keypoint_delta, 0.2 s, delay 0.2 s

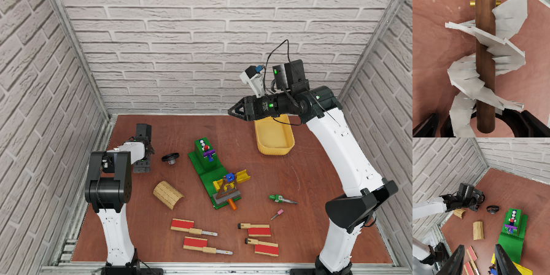R 90 504 517, -77 54 35, 62 47 63, 38. L -281 865 602, -29 85 45, -4 -48 88, 93. Camera 901, 0 77 63, 100 0 0

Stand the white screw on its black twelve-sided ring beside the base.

R500500500503502503497498497 L502497503502502497501498506
